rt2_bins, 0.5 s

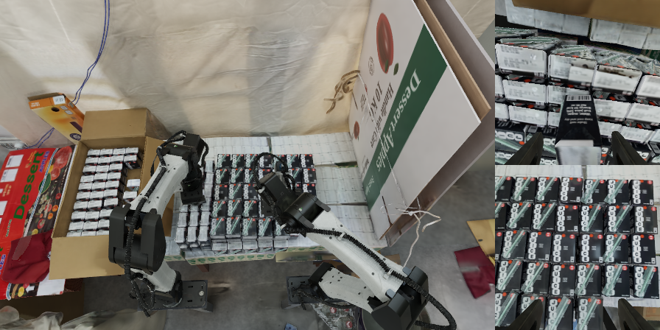R 239 -102 192, 57 0 -83, 0 -100 0, 67. L 291 160 115, -2 0 -100, 99 14 -2, 61. Camera -81 3 967, 49 -2 -87, -4 -100 0

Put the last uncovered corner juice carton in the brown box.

0 128 128 128 128 128 128 71 128 128 128 128 128 128 160
